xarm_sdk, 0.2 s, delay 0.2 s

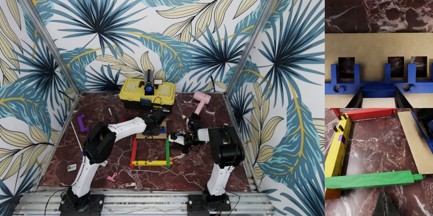R 284 -140 22, -1 78 -62, 100 -4 -7, 0. L 386 -11 30, 38 -1 -92, 0 -100 1, 43. Camera -109 -63 898, 62 -1 -79, 0 -100 2
right.set_servo_cartesian([284.0, -139.5, 21.8, -174.0, -51.2, 82.9])
right.set_gripper_position(0)
left.set_servo_cartesian([386.2, -11.2, 30.1, 179.5, -22.6, 0.1])
left.set_gripper_position(405)

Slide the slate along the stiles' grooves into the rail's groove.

right.set_servo_cartesian([288.3, -122.6, 56.4, -179.7, -59.9, 89.7])
right.set_gripper_position(3)
left.set_servo_cartesian([388.1, -10.3, 31.0, 179.7, -23.1, 0.5])
left.set_gripper_position(297)
